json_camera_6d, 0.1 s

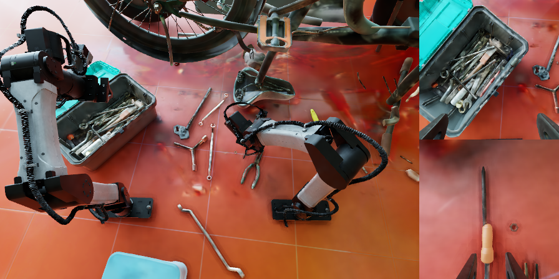R 172 1 925, 22 0 98, 91 37 -21, 30. L -343 -136 687, 3 -1 100, 100 3 -3, 94. Camera 860, -1 -45 -89
{"right": {"position": [0.172, 0.001, 0.925], "rotation": [0.361, -0.929, -0.081, 0.906, 0.369, -0.206], "gripper": 0.030}, "left": {"position": [-0.343, -0.136, 0.687], "rotation": [0.030, -1.000, -0.006, 0.999, 0.030, -0.035], "gripper": 0.094}}

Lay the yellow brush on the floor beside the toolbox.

{"right": {"position": [0.199, -0.018, 0.899], "rotation": [0.307, -0.951, -0.045, 0.935, 0.310, -0.174], "gripper": 0.031}, "left": {"position": [-0.343, -0.136, 0.687], "rotation": [0.030, -1.000, -0.007, 0.999, 0.030, -0.035], "gripper": 0.094}}
